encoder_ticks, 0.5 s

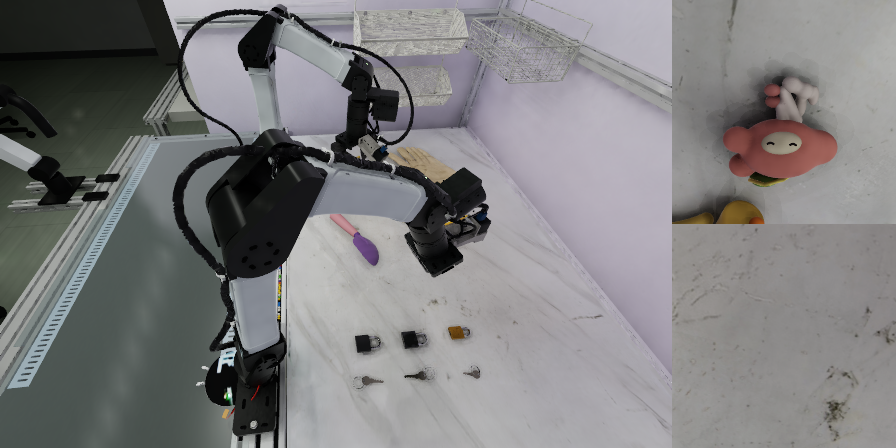R joints 22 98 70 -38 4 7, 373 -162 100, 39 9 -92, 25 -97 1, 12. L joints -14 89 64 -66 0 39, 254 239 90, -4 2 -100, -80 -59 2, 86. Camera 126 -501 615, 7 68 -73, 99 -10 0
2301,3160,2843,1613,2089,2126,12,1888,3065,2779,1301,2048,2497,86

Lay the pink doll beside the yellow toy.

2301,3160,2843,1613,2089,2126,12,1886,3053,2777,1300,2046,2496,86
